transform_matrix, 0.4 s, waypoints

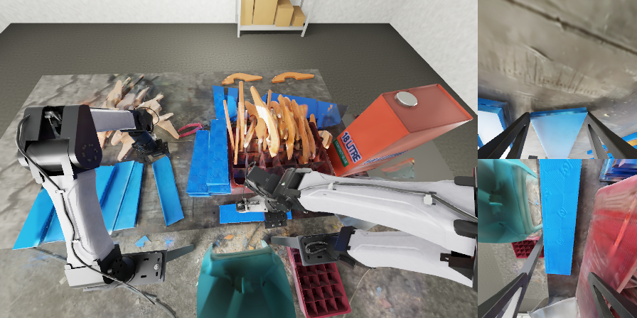R 140 -127 124, 0 0 -100, 100 2 0, 91. L 410 319 18, -11 -3 -99, 31 -95 -1, 81. Camera 66 5 690, 43 -7 -90, -9 -100 4
right matrix: -0.015 1.000 -0.004 0.140 1.000 0.015 -0.003 -0.127 -0.003 -0.004 -1.000 0.124; gripper: 0.091
left matrix: 0.944 0.311 -0.114 0.410 0.310 -0.950 -0.029 0.319 -0.118 -0.008 -0.993 0.018; gripper: 0.081

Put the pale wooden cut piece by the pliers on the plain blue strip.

right matrix: -0.015 1.000 -0.004 0.140 1.000 0.015 -0.004 -0.127 -0.004 -0.004 -1.000 0.124; gripper: 0.092
left matrix: 0.944 0.311 -0.106 0.412 0.310 -0.950 -0.030 0.319 -0.110 -0.005 -0.994 0.024; gripper: 0.092
